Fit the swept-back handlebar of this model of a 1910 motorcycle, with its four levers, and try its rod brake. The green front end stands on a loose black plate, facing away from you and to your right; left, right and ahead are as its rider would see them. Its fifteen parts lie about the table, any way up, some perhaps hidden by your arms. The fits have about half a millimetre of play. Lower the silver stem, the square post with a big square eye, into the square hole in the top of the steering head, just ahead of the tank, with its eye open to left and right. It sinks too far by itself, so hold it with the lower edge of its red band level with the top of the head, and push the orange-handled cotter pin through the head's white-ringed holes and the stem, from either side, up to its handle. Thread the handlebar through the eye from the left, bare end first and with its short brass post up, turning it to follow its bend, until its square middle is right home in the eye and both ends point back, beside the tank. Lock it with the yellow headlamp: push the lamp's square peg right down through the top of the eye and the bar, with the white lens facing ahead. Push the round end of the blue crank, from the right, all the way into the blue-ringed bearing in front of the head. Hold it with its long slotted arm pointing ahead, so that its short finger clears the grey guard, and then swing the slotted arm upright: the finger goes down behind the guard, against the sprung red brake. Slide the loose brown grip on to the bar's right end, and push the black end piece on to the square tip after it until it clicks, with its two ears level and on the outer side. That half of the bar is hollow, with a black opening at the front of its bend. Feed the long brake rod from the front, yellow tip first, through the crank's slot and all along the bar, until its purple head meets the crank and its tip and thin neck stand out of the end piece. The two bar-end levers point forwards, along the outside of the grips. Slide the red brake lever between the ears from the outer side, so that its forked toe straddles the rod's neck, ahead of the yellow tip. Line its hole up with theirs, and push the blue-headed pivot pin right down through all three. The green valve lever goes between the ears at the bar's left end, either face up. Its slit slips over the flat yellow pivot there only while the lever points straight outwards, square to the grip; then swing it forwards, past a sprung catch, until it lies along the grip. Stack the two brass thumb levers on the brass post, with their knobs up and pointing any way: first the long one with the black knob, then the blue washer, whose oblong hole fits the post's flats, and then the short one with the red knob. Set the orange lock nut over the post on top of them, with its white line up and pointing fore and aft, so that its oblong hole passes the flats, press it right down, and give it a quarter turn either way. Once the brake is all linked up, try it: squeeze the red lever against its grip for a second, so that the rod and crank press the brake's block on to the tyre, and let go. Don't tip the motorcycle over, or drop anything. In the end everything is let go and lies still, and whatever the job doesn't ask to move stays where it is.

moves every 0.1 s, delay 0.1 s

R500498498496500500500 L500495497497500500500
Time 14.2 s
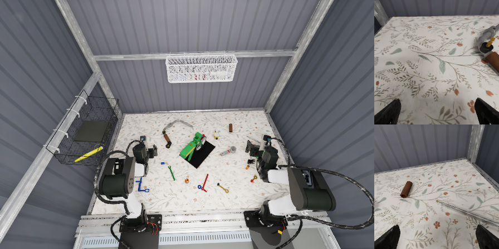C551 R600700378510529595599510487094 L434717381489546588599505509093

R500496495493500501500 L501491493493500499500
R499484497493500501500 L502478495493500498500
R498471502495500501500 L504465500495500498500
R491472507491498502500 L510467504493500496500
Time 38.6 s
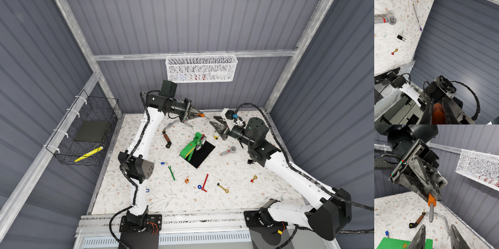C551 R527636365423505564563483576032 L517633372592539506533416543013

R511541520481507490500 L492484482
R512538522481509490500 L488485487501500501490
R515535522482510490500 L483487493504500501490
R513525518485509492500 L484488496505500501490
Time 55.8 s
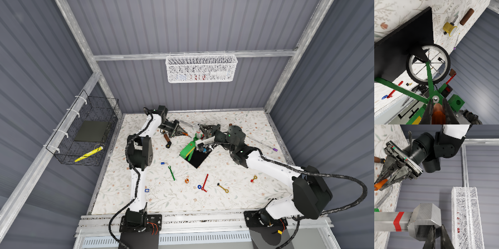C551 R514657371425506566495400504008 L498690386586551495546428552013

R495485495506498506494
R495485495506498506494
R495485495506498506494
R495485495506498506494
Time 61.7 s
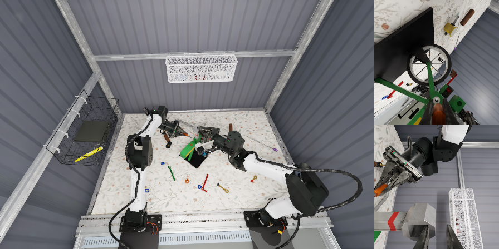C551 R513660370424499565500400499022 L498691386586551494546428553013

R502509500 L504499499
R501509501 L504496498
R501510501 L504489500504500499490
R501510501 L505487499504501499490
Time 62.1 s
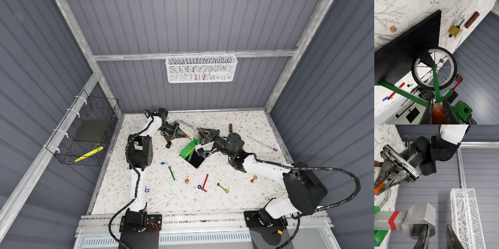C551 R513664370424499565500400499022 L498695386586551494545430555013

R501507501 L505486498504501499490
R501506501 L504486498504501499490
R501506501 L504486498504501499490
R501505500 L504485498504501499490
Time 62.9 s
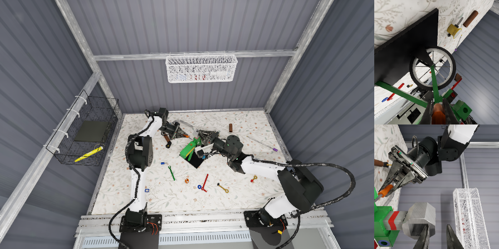C551 R513667370424499565501400499022 L500693385586550495545428553013

R501503501 L500496500
R501502501
L500502501
L500502501
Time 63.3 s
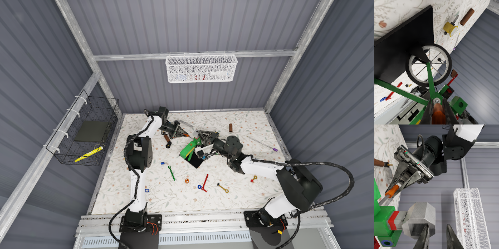C551 R513668370424499565501400499022 L500691385586550496545427552013

L500502500
L500502500
L500502500
L500502500
L500502500
L500502500
L500502500
L500502500
L500502500
R500500500499499499495 L500502500
R500500500499499499495 L500502500
L500502500
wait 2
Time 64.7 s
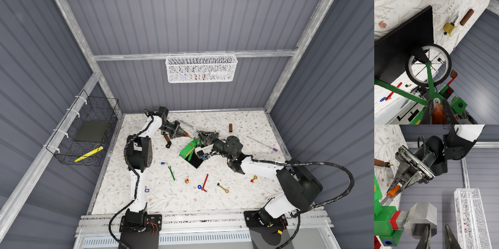C551 R513669370424500565500400500018 L500691385586550496545427552013

hold
R500497500501500500508
R500496500501500501508
R500495500501500501505
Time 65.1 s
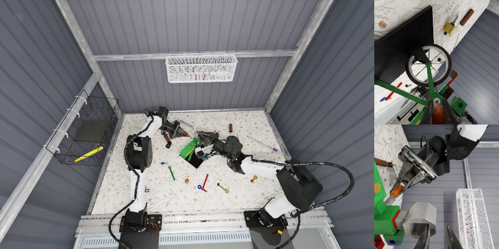C551 R513669370424501565499400501026 L500691385586550496545427552013

R500495500
R500495500
R500495500
R500495500
R500495500
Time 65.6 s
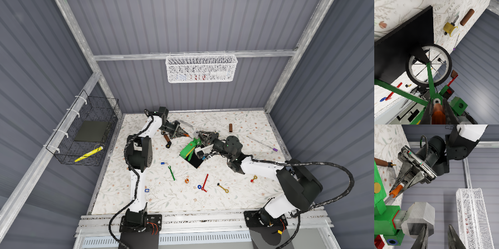C551 R513669370424501565499400501026 L500692385586550496545427553013

R500495500
R500496500
R500496500
R500496500
R500496500
R500496500
R500496500
R500496500
R500498500
hold
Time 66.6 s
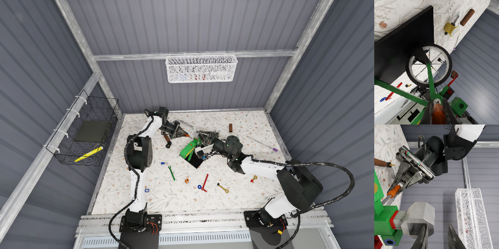C551 R513668370424500565500400500026 L500692385586550496544427553013

hold
hold
R500500500500500500505
R500500500500500500505
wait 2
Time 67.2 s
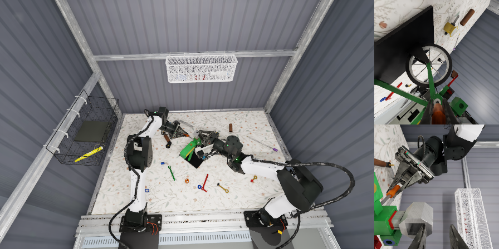C551 R513668370424500565500400500030 L500692385586550496544428553013

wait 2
R500500500500500500492
R500500500500500500492
R500500500500500500495
hold
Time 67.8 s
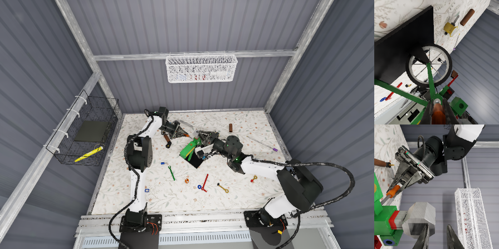C551 R513668370424500565500400500023 L500692385586550496544428553013

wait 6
L501500499
L501500498
L502500498
L503500498
L504500498
L504499498
L505499497
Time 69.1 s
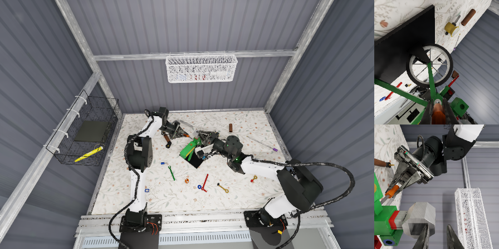C551 R513668370424500565500400500023 L500692385586550495544428554013

L504498497
L504496497
L504494498503501500490
L504492498503501500490
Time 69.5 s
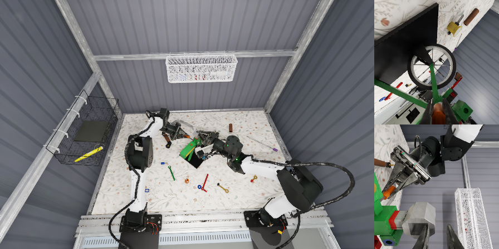C551 R513668370424500565500400500023 L501694384586550494545429555013

L504492497504501500490
L504492497504500500490
L504492497504500500490
L504490497504500500490
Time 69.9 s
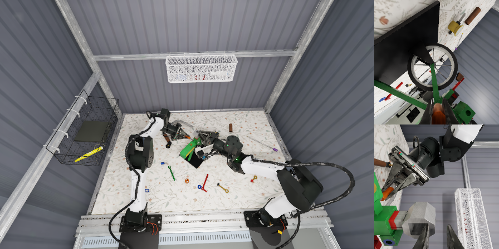C551 R513668370424500565500400500023 L502695383586550493545430556013

L504486497505500500490
L503486498505500500490
L502485498505500500490
L501484499506500500490
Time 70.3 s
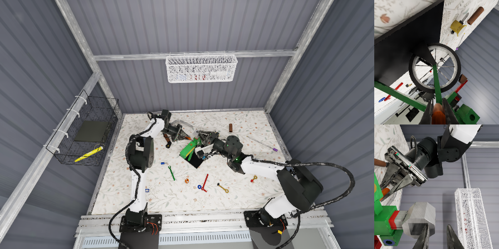C551 R513668370424500565500400500023 L503696383586550493545430556013

L501484499506500500490
L501484499506500500490
L501484499505500500490
L501486499505500500490
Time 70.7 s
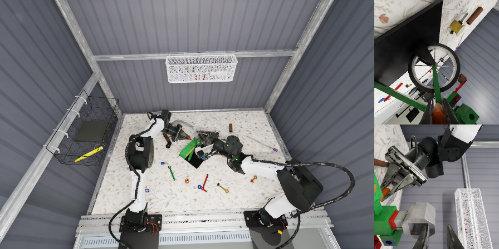C551 R513668370424500565500400500023 L503695383586551494546430555013

L502487499503500499490
L502489498
L502496498
L502504499
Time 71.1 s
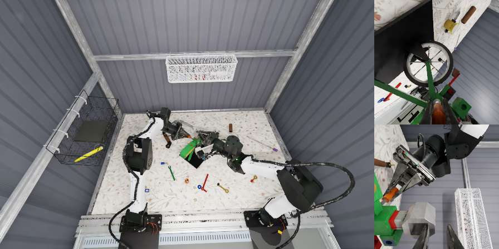C551 R513668370424500565500400500023 L503691383586552497546427552013

L501504499
L501503499
L501503499
L501503499
L501503499
L501503499
L501503499
L501503499
L501503499
L501502499
hold
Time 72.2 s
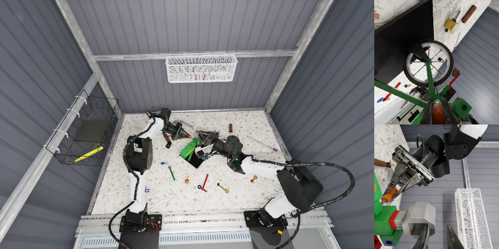C551 R513668370424500565500400500023 L503691383586550496545427552013

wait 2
L501502499
L501502498
L502501498
L503501498
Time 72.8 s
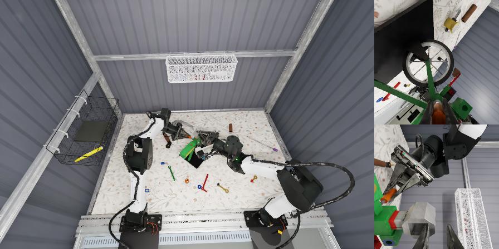C551 R513668370424500565500400500023 L503692382587549495544427553013

L503500498
L501500499
L498499501503499502490
L496499504504499503490
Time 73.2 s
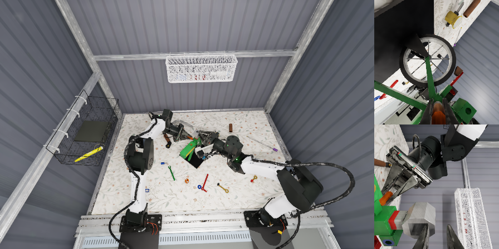C551 R513668370424500565500400500023 L506692380588547493543428554013

L494499505504499504490
L494499505504498504490
L494499505504498504490
L495499505504499504490
L495499504504499504490
L495499504504499504490
L496499504504499504490
L497499503503499504490
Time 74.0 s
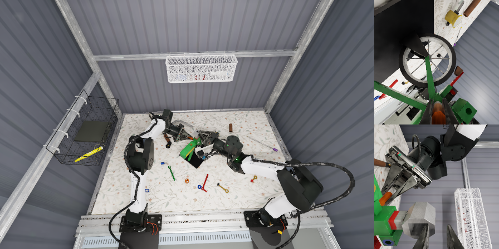C551 R513668370424500565500400500023 L506692380587548493544428554013

L498500502503499503490
L499500502
hold
hold
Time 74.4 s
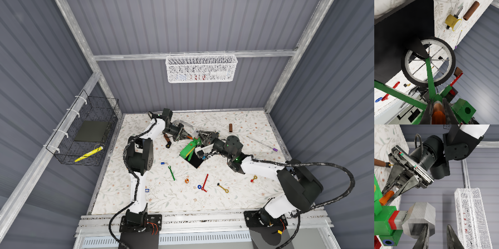C551 R513668370424500565500400500023 L505692381586551495546428552013

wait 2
L503500499
L506500497
L506500497
L507500495
L508500493
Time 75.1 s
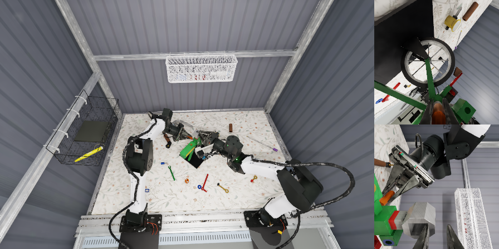C551 R513668370424500565500400500023 L505692381586551496546427551013

L508501493
L508500494
L506501495497499499490
L506500495497499499490
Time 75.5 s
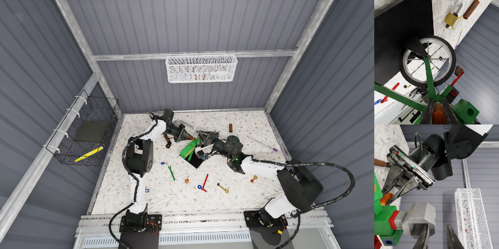C551 R513668370424500565500400500023 L507692379586552496546427551013

L506500494
L506500494
L505500495
L504501496
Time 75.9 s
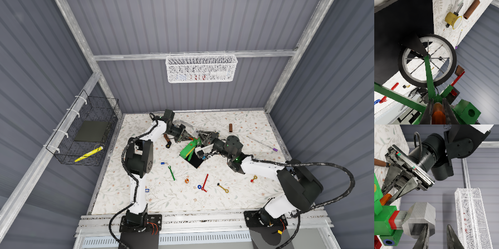C551 R513668370424500565500400500023 L507692379585552497546427551013

L504501496
L504500496
L504500496
L504501497
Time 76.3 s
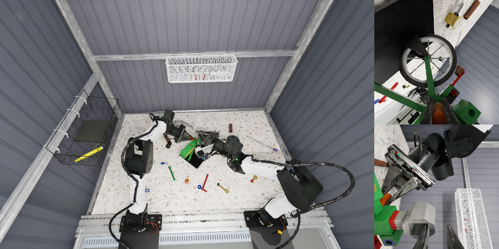C551 R513668370424500565500400500023 L507692379586552497545428552013

L504500497
L504500497
L504500497
L503500497
L503500497
L503500497
L503500498
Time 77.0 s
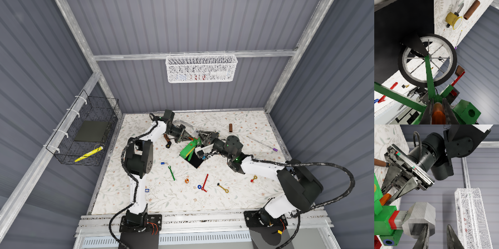C551 R513668370424500565500400500023 L507692379586551497545428553013

L503500498
hold
L498500501
L498500501
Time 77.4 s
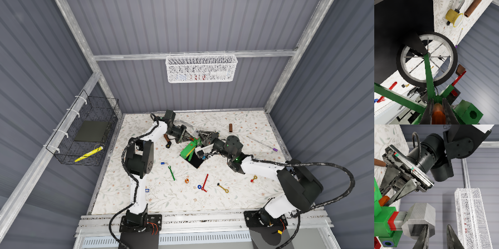C551 R513668370424500565500400500023 L509692378586551496545428552013

L498500501
L498500501
L498500501
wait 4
R500500500500500500512 L499500500499500500528
R500500500500500500512 L500500500499500500528
R500501500500500500507 L500500500500500500522
R500504500 L499501503
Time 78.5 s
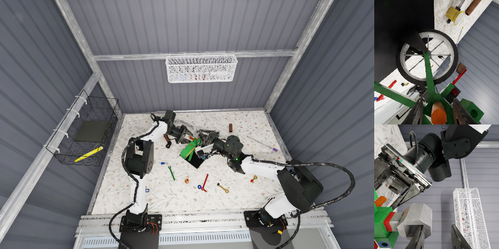C551 R513667370424498565501400499034 L509691377586550495545428553039

R505506494498499499500 L491498503
R510507488497498499500 L484495503501500502500
R518511483494498499500 L481494504
R525514479491498499500 L479492506503500502500
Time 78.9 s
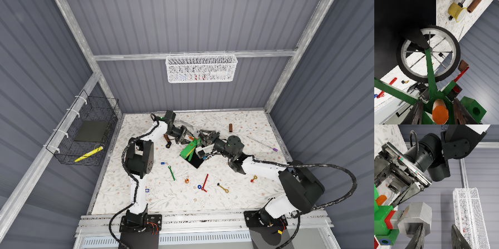C551 R516666368423498564502400499034 L508690376586550493546429554040

R531517486486499500500 L479496508503499503500
R535525494480500499500 L481499509503499505500
R537529499477501500500 L485501511504498506500
R536532498476502500500 L487505513505498508500
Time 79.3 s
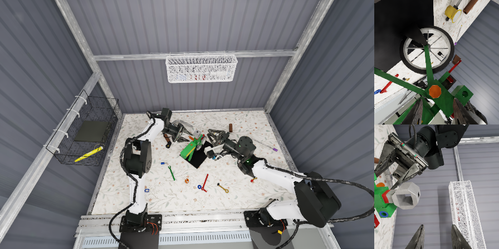C551 R528661366425498566507400504034 L504686377586550495545428553040

R530534495477501500500 L487511514505498511500
R526534494477501500500 L486513517506497514500
R521533495480501500500 L484516521508496516508
R518531495482501500500 L483518522508496518508
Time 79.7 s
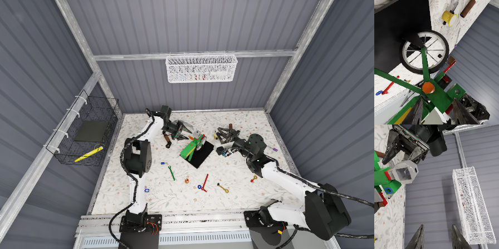C551 R538660367428503569511402516034 L503685380583555497549429550043

R510531495485500499500 L480522523509496520500
R504531495487499498500 L478525524510496521500
R500531495489498497500 L473529524511495524500
R500530496490499497500 L470531526512494527500
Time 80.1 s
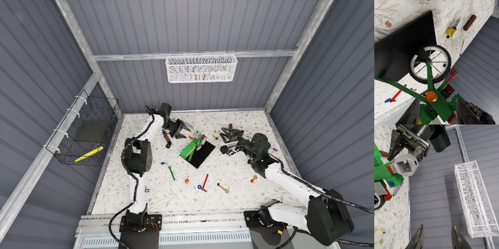C551 R540661366428505569512403520034 L500688384575566504557433547047

R500529497490499497500 L465534528514494529500
R501528497491500498500 L462534530515494531500
R500524498492500498500 L458535530516494532500
R500517499494500499500 L456535529515494533500
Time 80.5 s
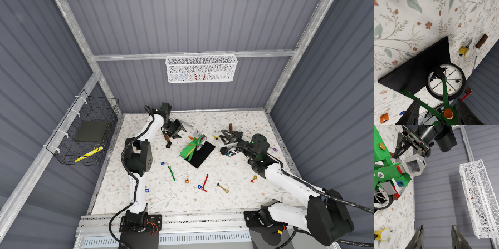C551 R540666365428510569511404526034 L493695389558581513569443544047

R500508500497500499500 L453534527514494534500
R500505501 L452529527515494534500
R500503501 L450526526515494534500
R500502501 L449522525515493534500
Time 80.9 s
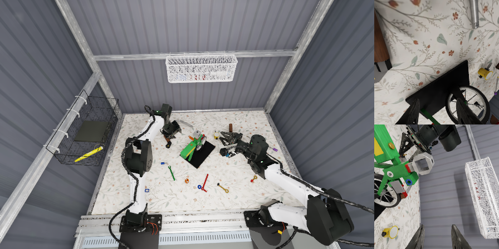C551 R540668365428513568510405528034 L483705393534591522580459543047

L449515525516493535500
L451508525516493534500
L461501522514494527500
L465497520515494526500
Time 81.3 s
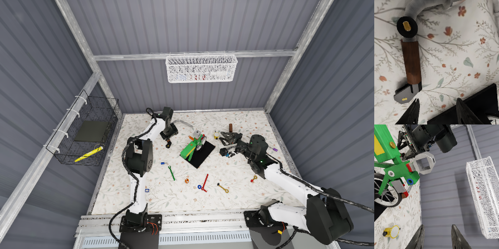C551 R540668365428513568510405528034 L474711396510595530587477544047

L465497518515493527500
L470497514515493528500
L475492514517494527500
L480488514517495524500
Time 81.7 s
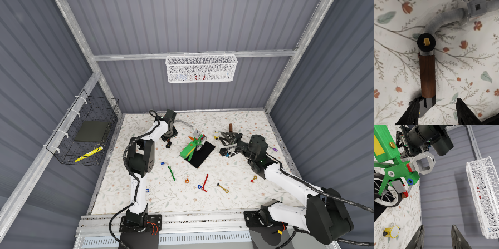C551 R540668365428513568510405528034 L470716396491593535589491545047

L483485514518495521500
L482483516516495517500
L481484516514495513500
L480485516512495511500
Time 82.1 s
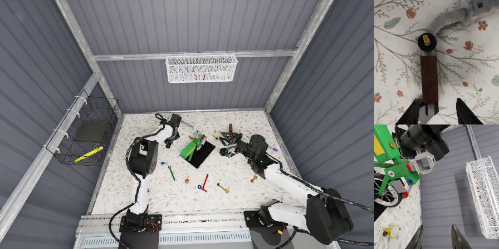C551 R540668365428513568510405528034 L470718396481589541590499544047

L480489514510495510500
L480492513509495509500
L481493512508495509500
L482493510507496509500
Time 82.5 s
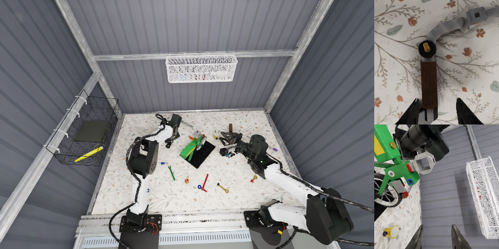C551 R540668365428513568510405528034 L469718398480588544590499544047

L483492509507496509500
L483493509506496508500
L483493508506496508500
L483493508506496508500
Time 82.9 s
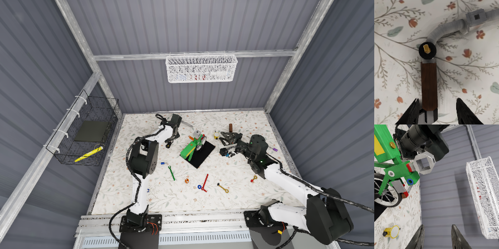C551 R540668365428513568510405528034 L469718398479587544589499545047

L485493507505496508500
L487493506504497507500
L489494505503498505500
L493496503502499503500
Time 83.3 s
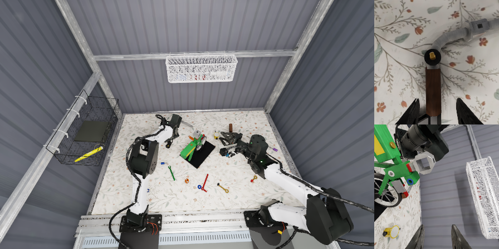C551 R540668365428513568510405528034 L466717400473584547588502547047

L495497502
L498498500
hold
hold
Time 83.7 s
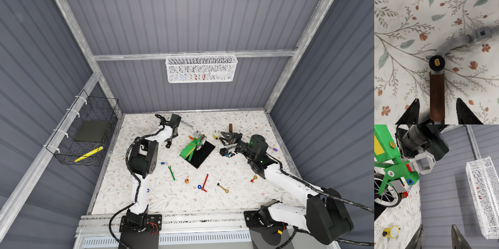C551 R540668365428513568510405528034 L465717400471583548588503547047

hold
L499504503
L497509507
L495515510
L495519512
L498521510
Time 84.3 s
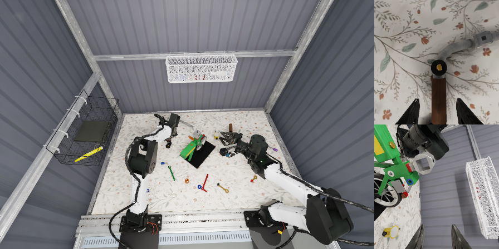C551 R540668365428513568510405528034 L463717402471582549588503548047

L500523508
L501520508
L502517508
L501518508
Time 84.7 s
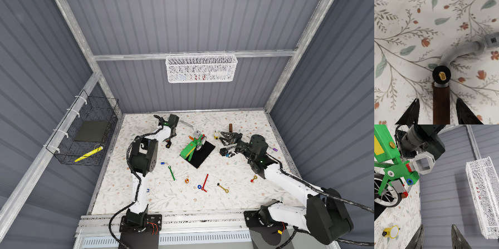C551 R540668365428513568510405528034 L461721404470582548588504548047

L501519507
L502518506
L503517505
L503516505498501498500
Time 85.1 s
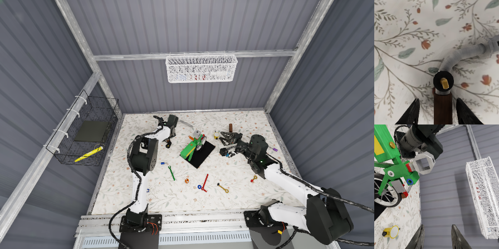C551 R540668365428513568510405528034 L460723405470582549588504548047

L504515504498501498500
L504515503498501498500
L504512503498501498500
L505511504498501498500
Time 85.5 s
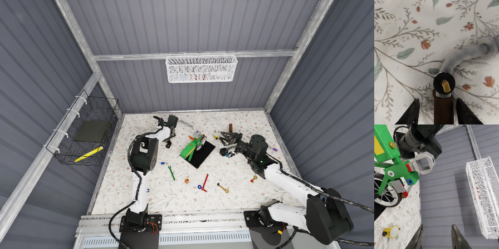C551 R540668365428513568510405528034 L460724405470582548588504548047

L505511503498501498500
L505511503498501498500
L503511501
L503507501
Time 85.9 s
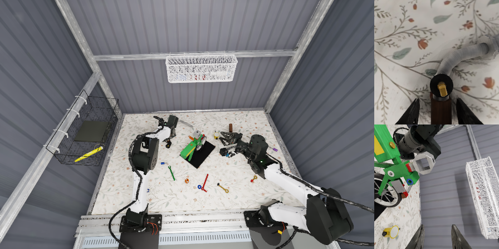C551 R540668365428513568510405528034 L461726405471583547588504547047

L502501502
hold
hold
hold
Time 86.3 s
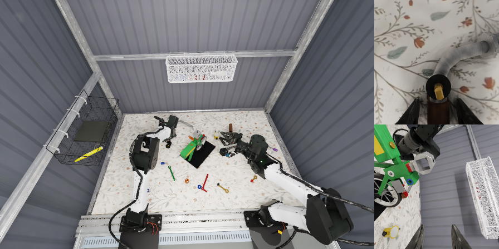C551 R540668365428513568510405528034 L461726406472583547588503547047

hold
L500501499500500500460
L499501499500499500460
L499501499500499500473
